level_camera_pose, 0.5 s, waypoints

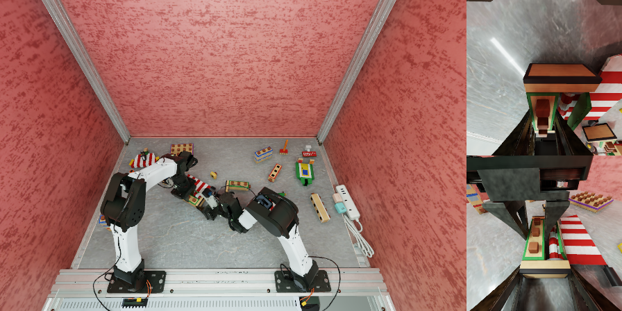R -131 872 435, -82 34 46, 50 1 87, 63. L -193 860 452, 13 99 -8, 50 0 87, 31. Camera 893, 1 77 63, 100 -1 0
R467718359418534546550501587063 L452715363513599492550500587031

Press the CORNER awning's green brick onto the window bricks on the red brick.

R468718358419535546550501587081 L452716362513598489551503586018
